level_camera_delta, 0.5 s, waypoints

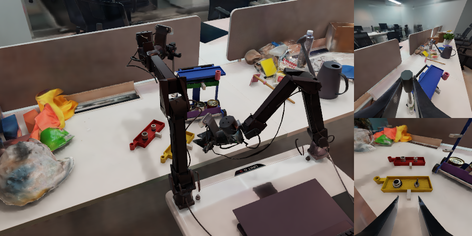R 86 859 1003, -79 44 44, 49 0 87, 37. L -17 560 1236, 55 18 82, 83 0 -56, 20. Camera 930, 0 60 80, 100 0 0

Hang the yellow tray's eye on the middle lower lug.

R470557514500499500501 L500500500500500500485
